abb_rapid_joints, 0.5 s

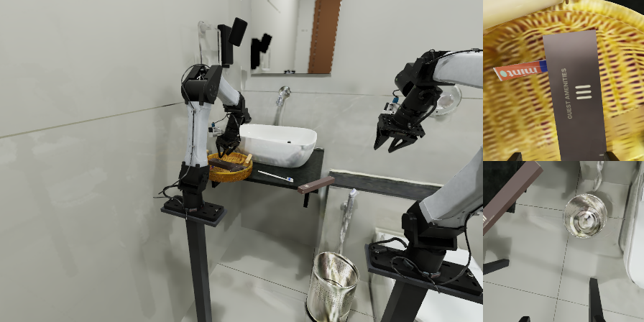R joints 14 63 70 -72 -7 8, 228 -230 225, 37 22 -90, 17 -97 -17, 39. L joints -1 103 76 -62 -19 -79, 327 358 85, 1 33 -94, 98 -20 -6, 52. Camera -502 -73 429, 86 36 -38, 39 -92 0
T_ROB_R: MoveAbsJ [14.1,63.5,69.6,-71.6,-7.0,7.5], vmax, fine, tool0;
T_ROB_R: g_MoveTo 39.3;
T_ROB_L: MoveAbsJ [-1.3,103.4,75.5,-62.3,-19.3,-79.5], vmax, fine, tool0;
T_ROB_L: g_MoveTo 51.6;

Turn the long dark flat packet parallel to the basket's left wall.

T_ROB_R: g_MoveTo 39.9;
T_ROB_L: MoveAbsJ [-3.1,109.2,81.7,-66.3,-19.8,-89.1], vmax, fine, tool0;
T_ROB_L: g_MoveTo 60.5;
